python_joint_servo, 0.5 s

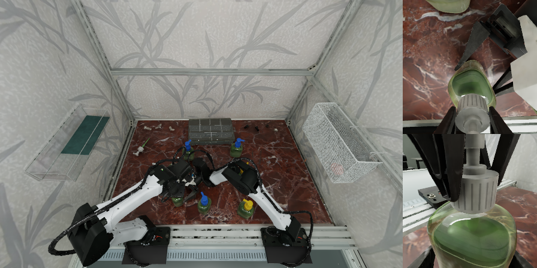R joints 51 148 83 43 -84 -23, 174 177 39, -71 71 -3, 71 71 1, 71. L joints -41 67 49 -63 -6 -38, 165 186 113, 16 0 -99, -4 -100 0, 32. Camera -115 56 886, 64 1 -77, 1 -100 -1
right.servo_j([0.886, 2.586, 1.443, 0.754, -1.462, -0.397])
right.gripper.move(0.071)
left.servo_j([-0.724, 1.177, 0.852, -1.107, -0.104, -0.660])
left.gripper.move(0.032)

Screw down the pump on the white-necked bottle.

right.gripper.move(0.044)
left.servo_j([-0.668, 1.151, 0.821, -1.080, -0.038, -0.105])
left.gripper.move(0.019)
